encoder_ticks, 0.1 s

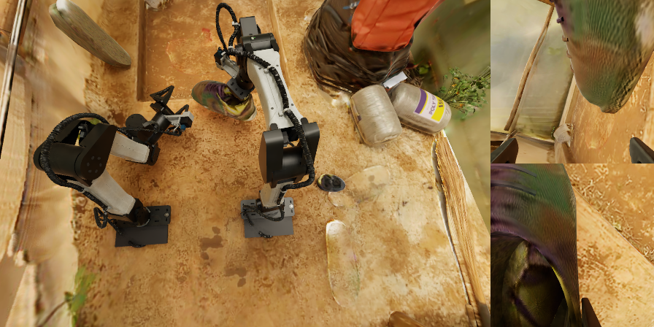R joints 9 103 97 -67 -8 -36, 390 -147 179, 26 19 -95, 71 -70 5, 11. L joints -13 111 27 84 20 71, 405 72 129, 83 -55 0, -18 -28 -94, 93. Camera -10 -123 744, 25 -5 -97, -6 -100 3
2145,3222,3147,1286,1952,1641,11,1895,3311,2353,3007,2275,2853,93

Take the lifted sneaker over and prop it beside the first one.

2145,3193,3153,1295,1941,1651,0,1860,3282,2335,3013,2253,2925,94
